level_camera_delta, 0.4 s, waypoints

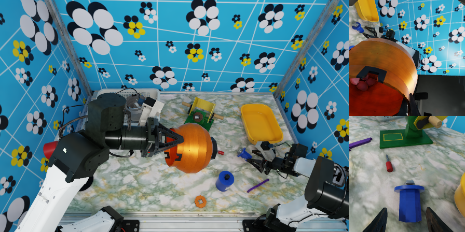R 379 821 420, -69 47 55, 62 -1 78, 55. L 20 424 262, 96 27 13, 28 -95 -14, 4. Camera 876, 2 78 62, 100 -2 0

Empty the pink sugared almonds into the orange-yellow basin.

R442440460481504536506 L500500500500500500496
